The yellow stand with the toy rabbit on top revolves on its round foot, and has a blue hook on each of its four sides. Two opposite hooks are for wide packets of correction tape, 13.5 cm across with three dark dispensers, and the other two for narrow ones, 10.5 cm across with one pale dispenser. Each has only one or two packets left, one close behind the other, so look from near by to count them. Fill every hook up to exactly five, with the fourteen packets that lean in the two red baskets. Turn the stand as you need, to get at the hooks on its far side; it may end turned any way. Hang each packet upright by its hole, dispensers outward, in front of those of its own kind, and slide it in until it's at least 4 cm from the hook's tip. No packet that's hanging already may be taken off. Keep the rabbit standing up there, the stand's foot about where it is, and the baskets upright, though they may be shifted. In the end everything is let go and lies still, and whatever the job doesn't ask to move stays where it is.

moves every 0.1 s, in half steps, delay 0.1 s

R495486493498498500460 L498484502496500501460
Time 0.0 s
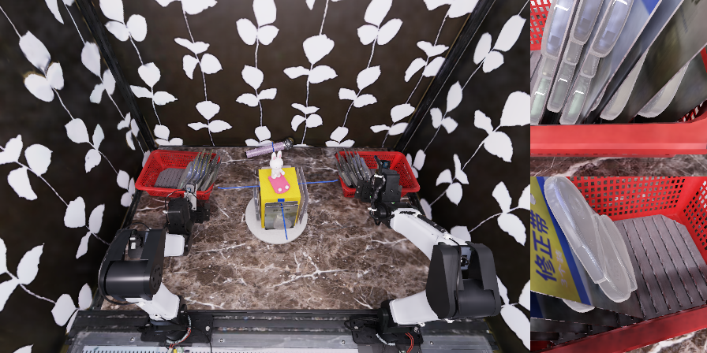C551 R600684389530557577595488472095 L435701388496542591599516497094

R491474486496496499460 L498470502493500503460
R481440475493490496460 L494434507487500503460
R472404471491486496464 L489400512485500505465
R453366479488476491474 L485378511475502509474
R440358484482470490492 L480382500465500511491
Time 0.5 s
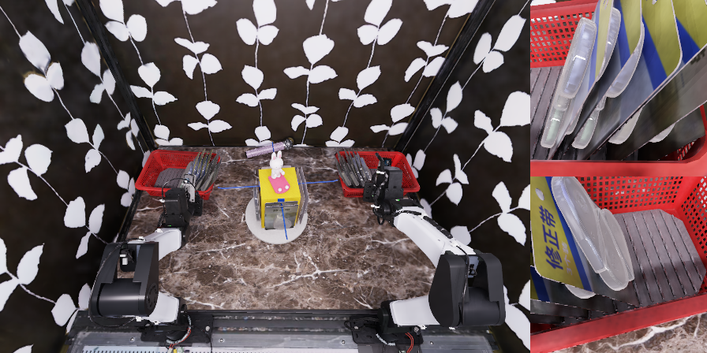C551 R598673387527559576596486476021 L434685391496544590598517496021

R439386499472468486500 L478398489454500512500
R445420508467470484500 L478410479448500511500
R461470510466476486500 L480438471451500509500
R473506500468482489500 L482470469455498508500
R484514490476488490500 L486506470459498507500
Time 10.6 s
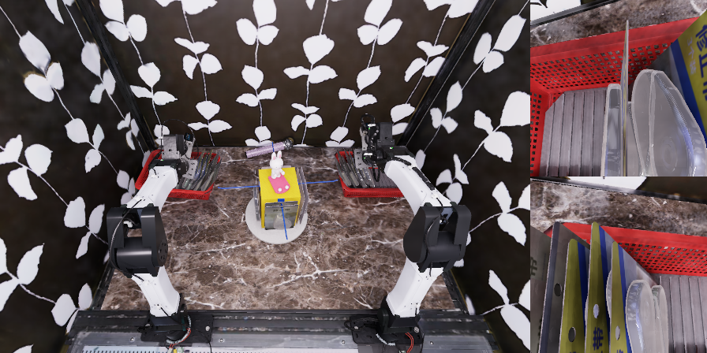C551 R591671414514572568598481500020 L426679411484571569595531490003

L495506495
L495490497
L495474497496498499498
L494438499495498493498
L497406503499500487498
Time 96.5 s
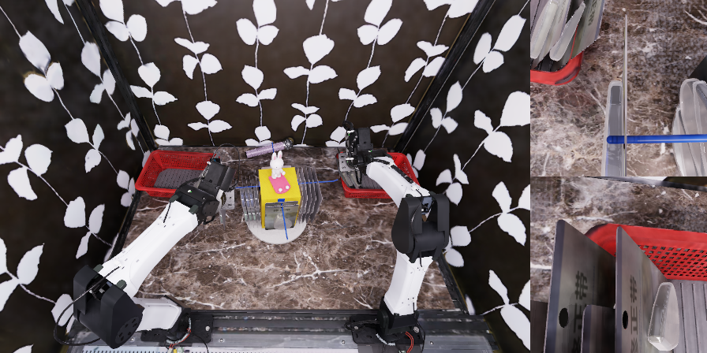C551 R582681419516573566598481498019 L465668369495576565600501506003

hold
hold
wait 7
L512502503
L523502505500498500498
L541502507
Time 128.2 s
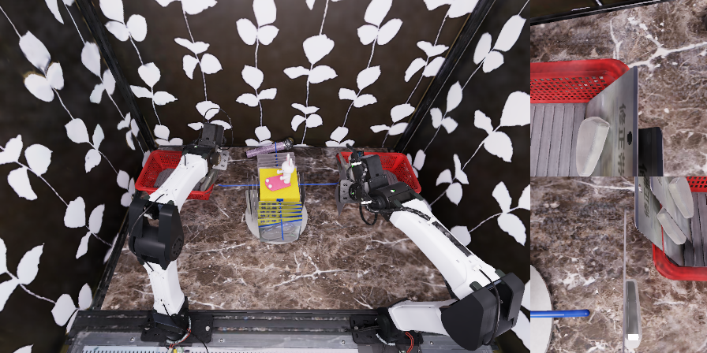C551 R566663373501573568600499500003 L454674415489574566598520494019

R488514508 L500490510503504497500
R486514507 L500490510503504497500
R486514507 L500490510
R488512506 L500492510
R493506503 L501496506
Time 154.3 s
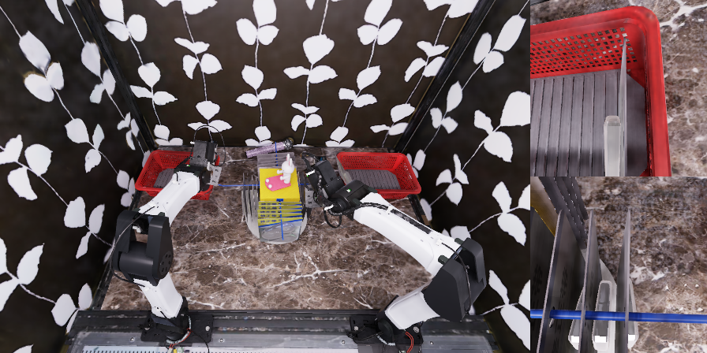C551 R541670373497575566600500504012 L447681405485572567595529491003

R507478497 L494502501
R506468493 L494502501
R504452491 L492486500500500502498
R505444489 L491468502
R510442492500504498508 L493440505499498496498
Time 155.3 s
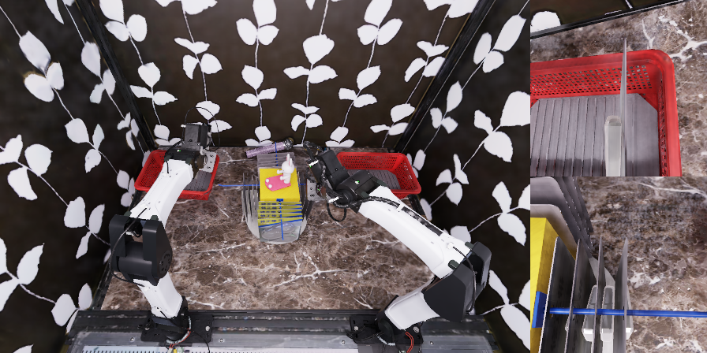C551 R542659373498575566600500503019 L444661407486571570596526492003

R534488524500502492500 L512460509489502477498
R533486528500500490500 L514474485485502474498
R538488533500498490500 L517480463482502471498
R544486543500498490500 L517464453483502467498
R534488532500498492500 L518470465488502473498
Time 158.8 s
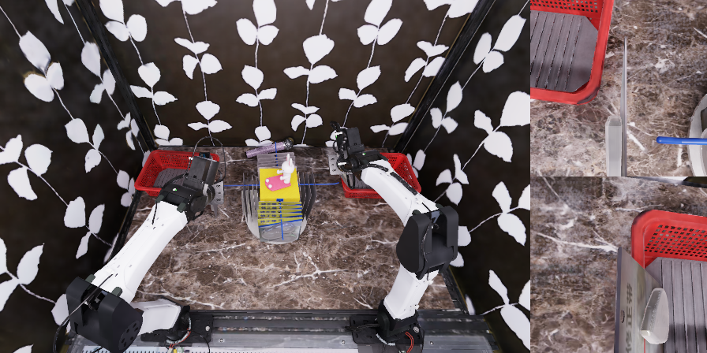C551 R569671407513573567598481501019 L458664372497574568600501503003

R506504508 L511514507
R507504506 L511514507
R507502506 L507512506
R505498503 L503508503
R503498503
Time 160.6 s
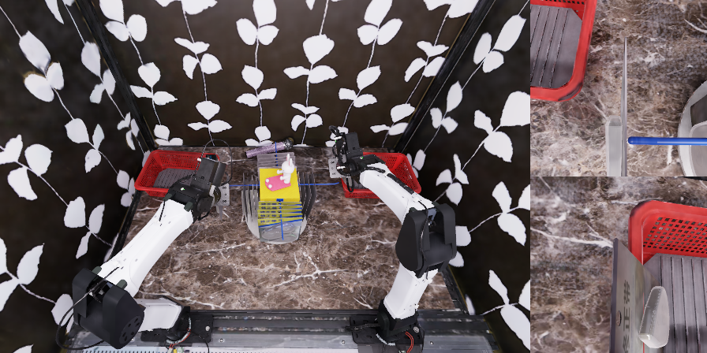C551 R570677407515573567598480500019 L462667372499575566600501501003

R501518496 L508504500498504502498
R501520494 L509504498
R502520492 L509502498
R501514494 L506500499
R501508496
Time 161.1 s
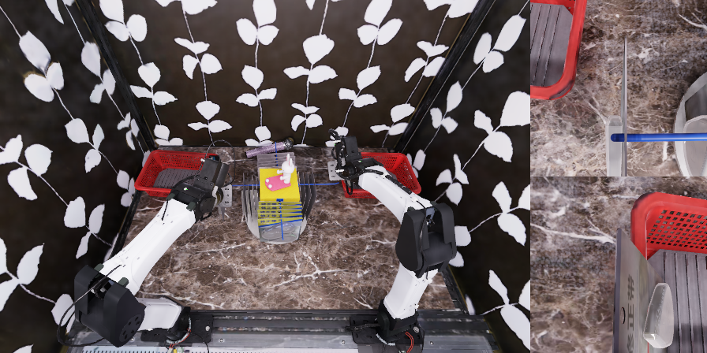C551 R571680407515573567598480500019 L464668372500576565600501499003

R503506497
R501506494
R501508494
R501506494
R501502496
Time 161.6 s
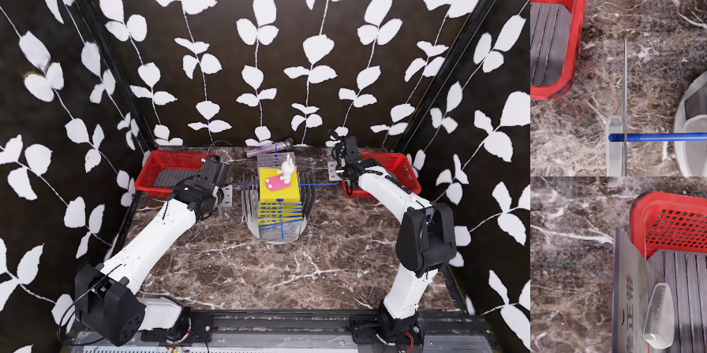C551 R571680407516573567598480498019 L464668372499576565600501499003

hold
hold
hold
R509500498 L512500503
R516498500499500496500 L524502503502498498498
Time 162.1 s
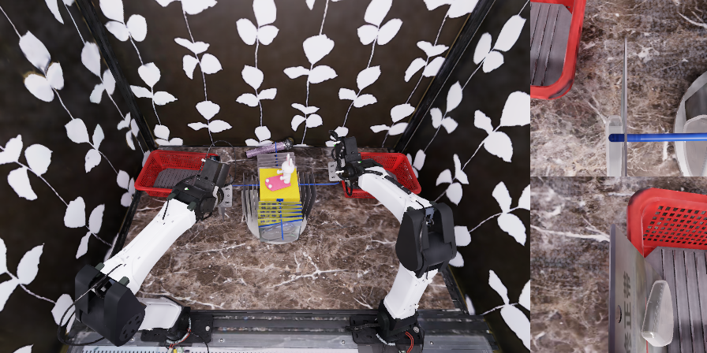C551 R571681407517573566598480497019 L464668372499576565600501499003

R533498501498500491500 L540502505
R542492505499498487500 L550496507
R552492506499498485500 L554492506
R556492504498498483500 L556492504
R544490504497496485500 L545494502500494498498
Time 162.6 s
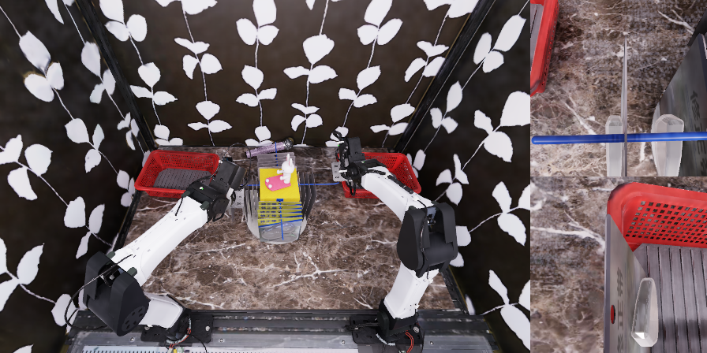C551 R577682407521573565597476496019 L475670372500576565600501498003

R532490503499496487500 L533496501500494500498
R520490502500496490481 L512496501500494500514
R512490501500496492481 L498494500500494500509
R508490502501496494494 L494492499500496500506
R508492500 L494490499
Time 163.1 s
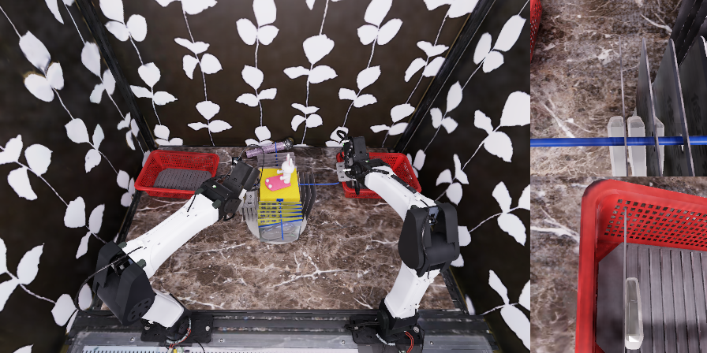C551 R580681408523573565596472497003 L480670373500575566600501500012

R508492500 L495482497
R508490500 L497476495
R508474502 L495470493498498502540
R509458504500500500498 L496468491498500502540
R509428506501500506498 L495468487497500503530
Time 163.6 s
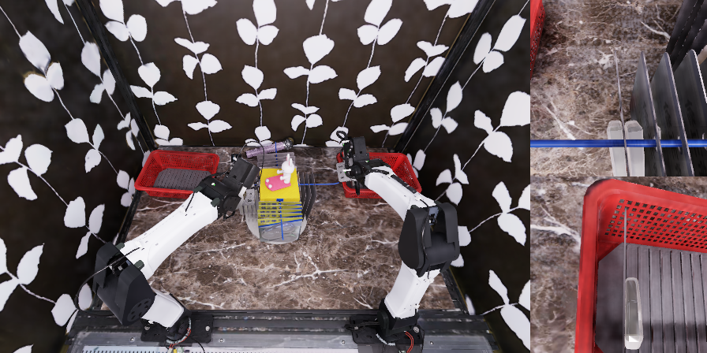C551 R581681407523573564595470499003 L480665373499574567600500501050

R508402512502500509498 L498470483495500503510
R502412511502500511498 L495476485495500503505
R492424506498498516498 L491478486
R489436504493496521498 L485482484495498505500
R488434508490496524498 L486478482
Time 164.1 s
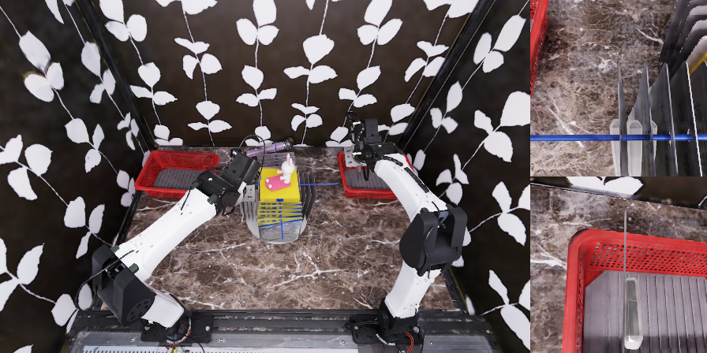C551 R583661411521570568597475497003 L480660371500575566600500501060

R489454504491498523498 L487482485
R484462478490498524498 L481480483
R481468455488498528498 L473480482499500504500
R480450444489498532498 L468470478
R483446457496500528498 L474470480
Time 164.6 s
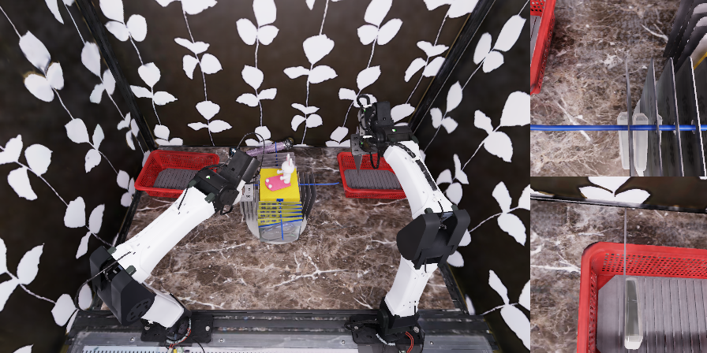C551 R583651409512575566599486498003 L479657370499576565600501501060

R483458439499500522498 L466466480
R480478418500498518498 L459466481
R480482397500498518498 L453466479502502500500
R481472422504498517498 L464470480
R480468432507500514498 L464474478502506500500
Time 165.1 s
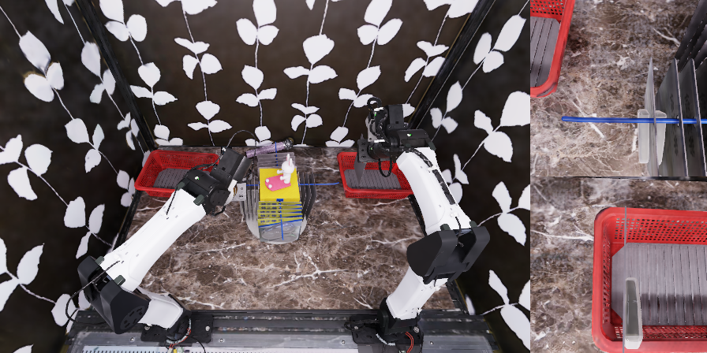C551 R583647394507577564600494497003 L473652368498574567600501503060

R478482432505500513498 L462480477500508500500
R478494417501500513498 L454484475498508502500
R476488433504498511498 L463492475498508502500
R469488436506496510498 L465498474495508503500
R464502430504496509498 L467504474495508503500
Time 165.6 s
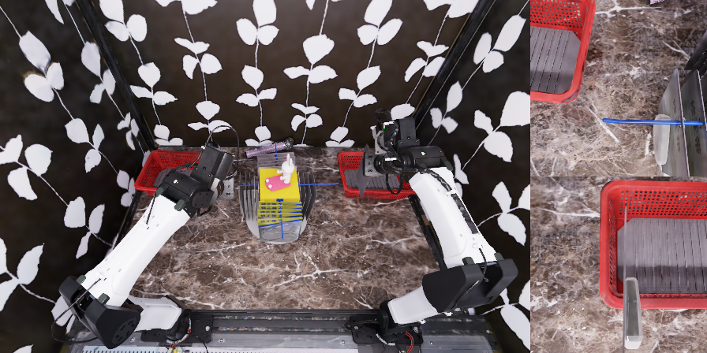C551 R582646381505576565600497497003 L466648366499572570600499502060

R460516421503494507498 L460504477495508503500
R470504444505498507498 L470504477495508503500
R470516477509500506498 L472502477496508501500
R467540503509504506498 L472504477496510501500
R463562510507502506498 L466506478496508501500
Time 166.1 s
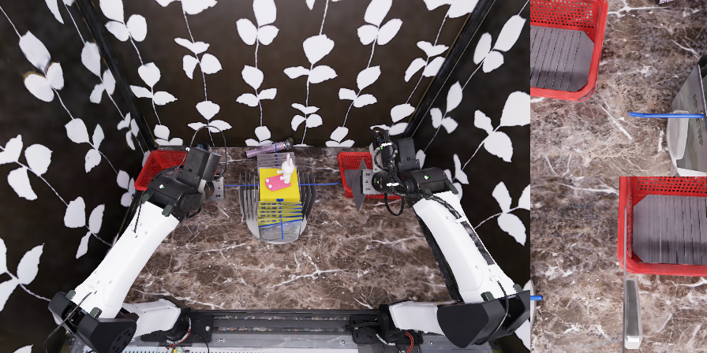C551 R576653369502577564600497501003 L459647364499572570600500502060

R470536514506504508498 L478506479496508501500
R471510520512504509498 L486504480498510502500
R466496525516504510498 L489508483496510501500
R462508522513502507498 L485508484496508501500
R465514517509504506498 L487506485496508501500
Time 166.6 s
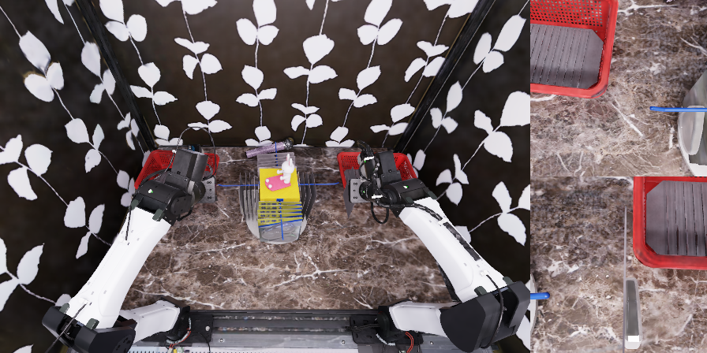C551 R571662371501576565600498501003 L455646363499571570600500501060

R474508517507504506498 L491506484498508502500
R476506517505504505498 L493508484498506502500
R478506518505504505498 L493508484496506501500
R476508515503502505498 L491506486498506500500
R474508515503502505498 L489504487498506500500
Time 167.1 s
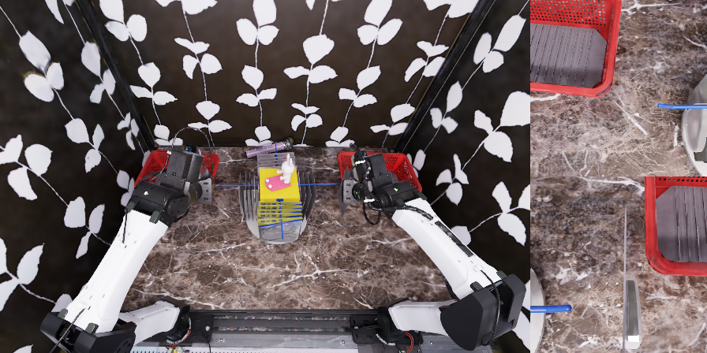C551 R568664373502575566600498500003 L453646362499571570600501501060

R474508515 L489504485498506500500
R477506513 L493502486498506500500
R481504510 L497504487498506500500
R486502507 L501506488498506500500
R488500506 L500506490496506499500
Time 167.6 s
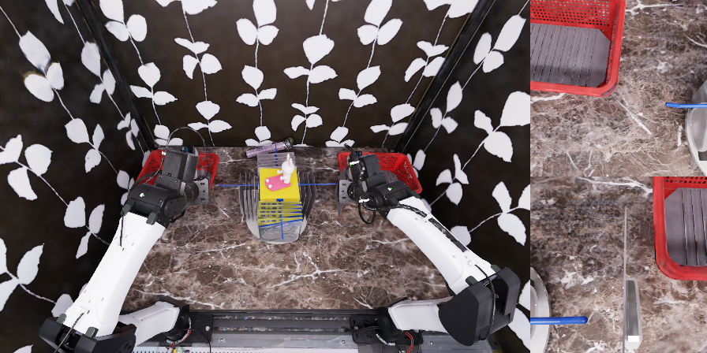C551 R566665374502574567600498499003 L452646362499571570600501500060

R488500506 L500506490496506499500
R489502504 L500506490498506500500
R489500504 L500504490
R493500503 L500504492
hold
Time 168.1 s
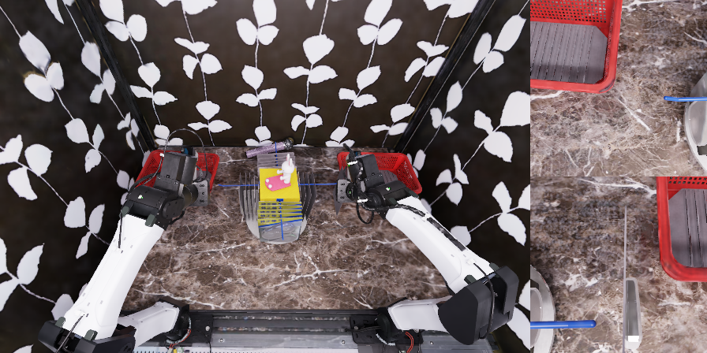C551 R565665374501574567600500499003 L452646360501571570600500498060

hold
hold
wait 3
R497502497
R493508494
R492512492498498500498
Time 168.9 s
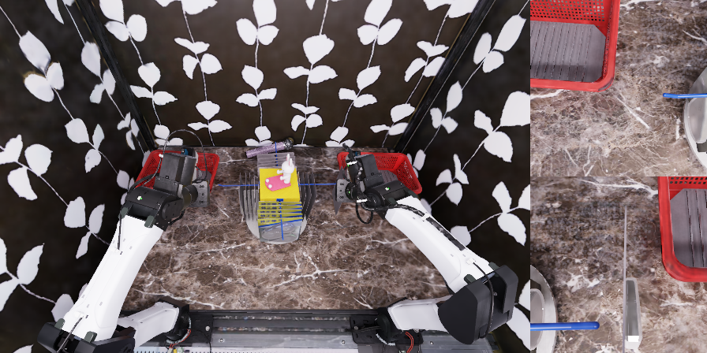C551 R564665374501574567600500499003 L452647360502572570600500497060

R496512491
R499506494
R501504496
R501502496
R501502496
R501502496
R501502496
R501502496
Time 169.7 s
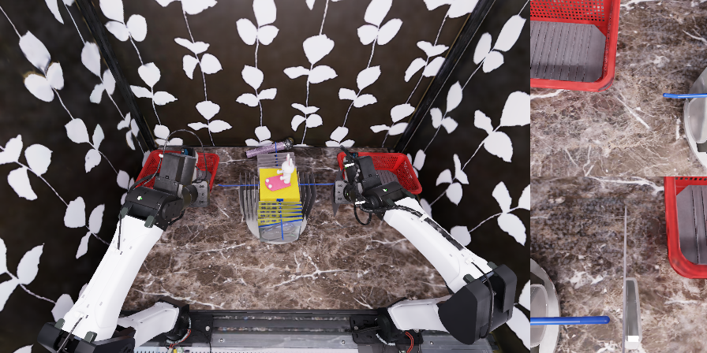C551 R563667374500575567600500500003 L452647360502572570600500497060

hold
hold
hold
hold
hold
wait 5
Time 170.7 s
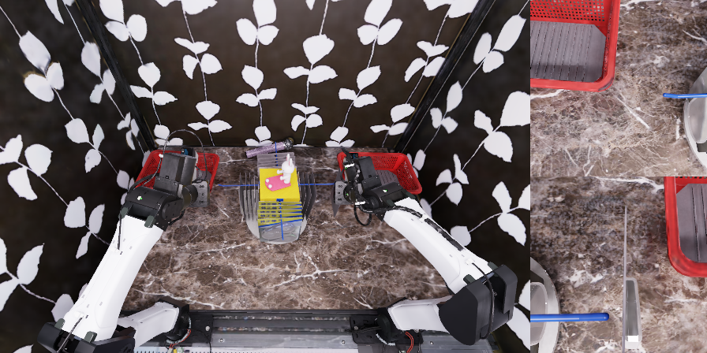C551 R563667373500574567600500500003 L452647360502572570600500497060

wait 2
R496504499
R492506498498498500498
R488506497498496500498
R488508499
R486510499496496499498
R486512499496496499498
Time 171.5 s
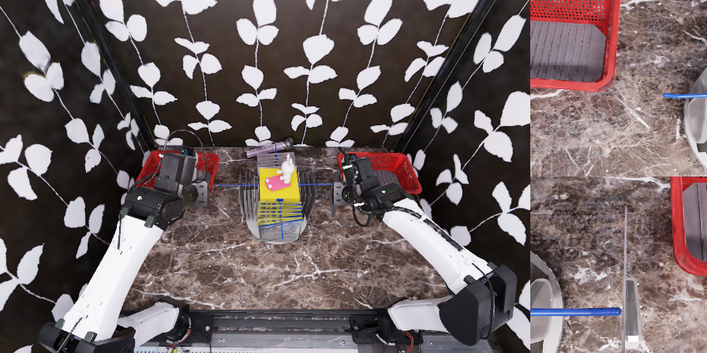C551 R562667373500575567600500501003 L452647360501572570600500497060

R487512501496494499498
R487512501496494499498
R487512501496494501498
R487512501496494501498
R487512501496494501498
R487512501496494501498
R487512501496496501498
R489510502
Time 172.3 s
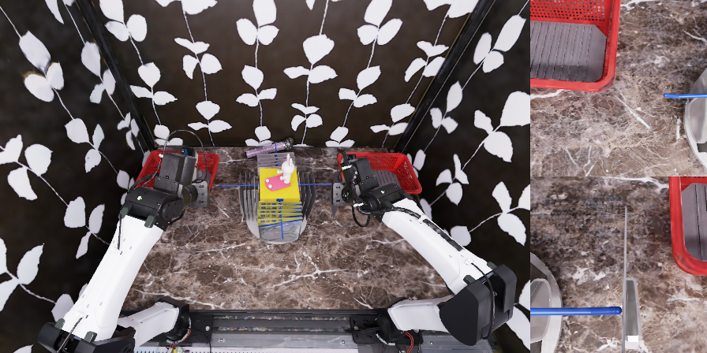C551 R562667373501575566600499501003 L452647360501572570600500498060

R490508500
hold
R508494502
R508494502
R506494501
R506494501
R506494501
R506494501
R504494501
R502494500
R502494500
R504496501
R504496501
R502496500
R502496500
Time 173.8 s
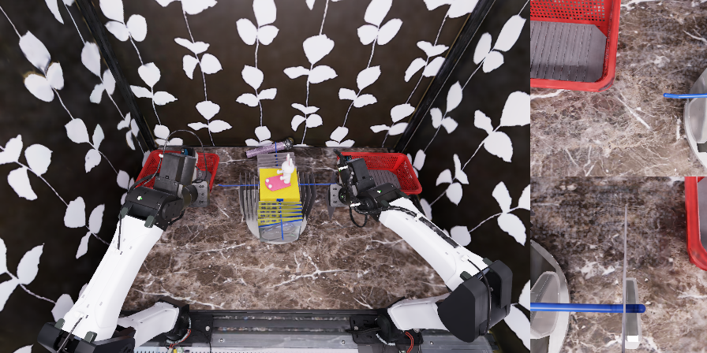C551 R560669373498576565600500503003 L452647360501572570600500498060

R500496500
R500496500
R500496500
R489500502
R477502503502502500498
R460504503
R444504504
R429504507
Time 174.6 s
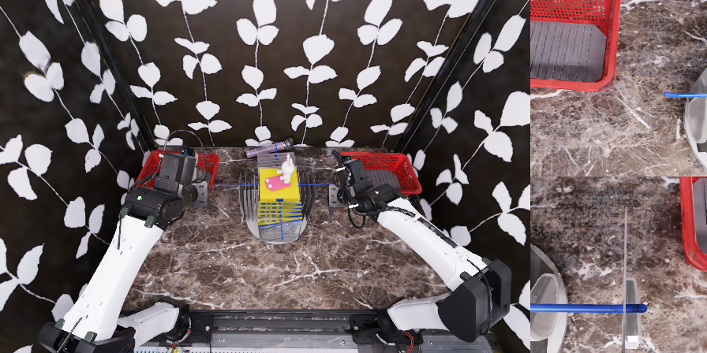C551 R557669372501576565600497502003 L452647360501572570600500498060

R425500506
R441502505
R454504506
R472504506502506502514
R484504507502504502509
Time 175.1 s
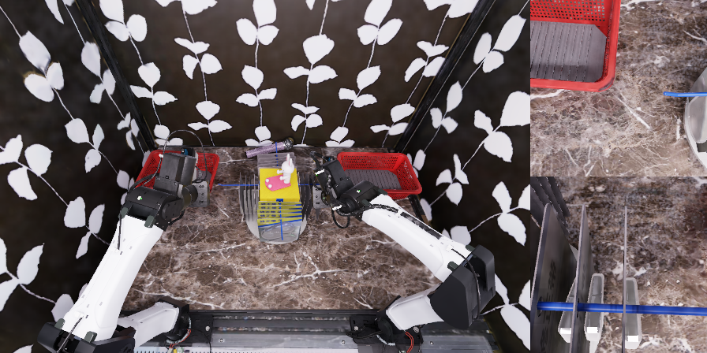C551 R546669372499575566600499504005 L452647360501572570600500498060

R492502506500504502506
R493504505
R493490503
R495478497
R494462488497502497540
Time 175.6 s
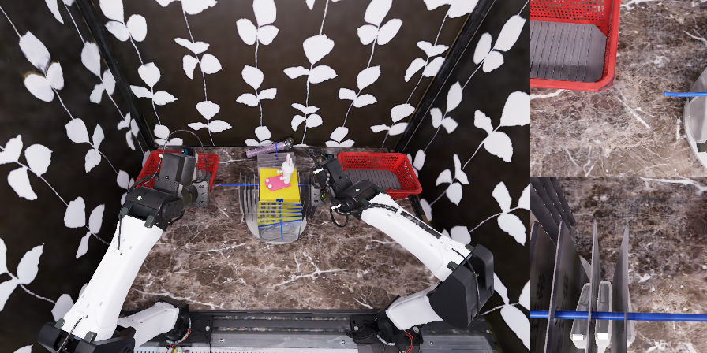C551 R545665373498574568600501502012 L452647360501572570600500498060

R497452479495500497540
R519450463493500494529
R544450452493502494510
R568464445493504494505
R581470449495504495500
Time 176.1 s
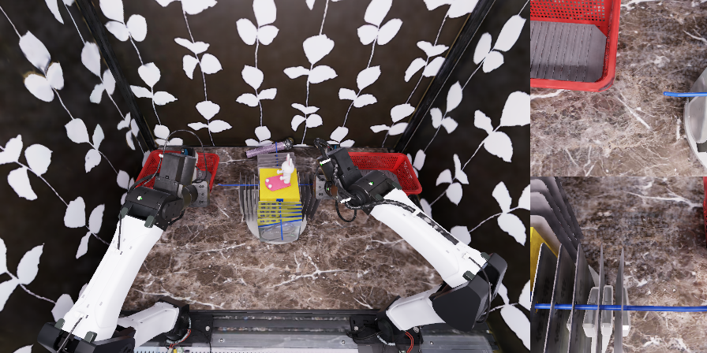C551 R548651368497572569600502502059 L452647360501572570600500498060

R583480457497504495500
R556502468494500492500
R543520471490496492500
R534530477487494493500
R535532479487494493500
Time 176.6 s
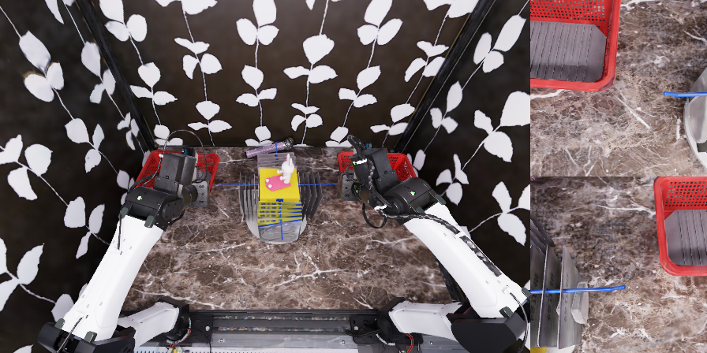C551 R562644362501569572600502497059 L452647360501572570600500498060

R531524480489494495500
R520522482491494496500
R509526486490494498500
R507530487489494495500
R508530490488494497500
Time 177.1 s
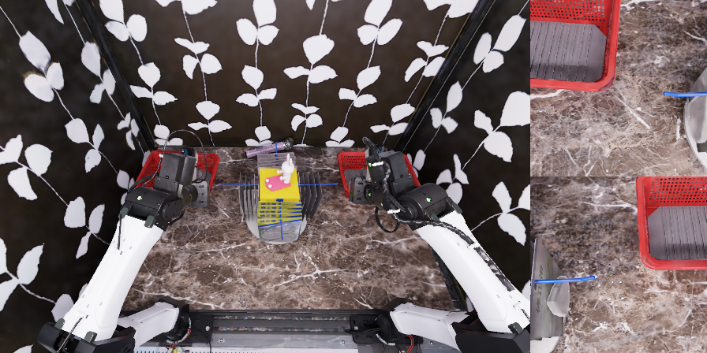C551 R568643360502569573600501496059 L452647360501572570600500498060

R510528490490494498500
R511526488490494498500
R509524488490494498500
R504526493490494498500
R499528494490494498500
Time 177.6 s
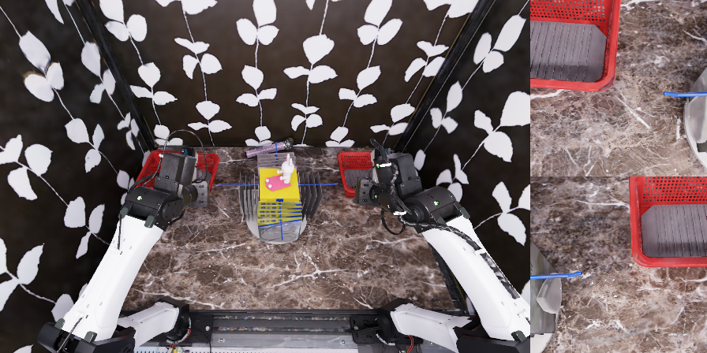C551 R571643359502568573600501496059 L452647360501572570600500498060

R495530495488494497500
R495528497490494498500
R495528497490494498500
R495526497490496498500
R495522497492496498500
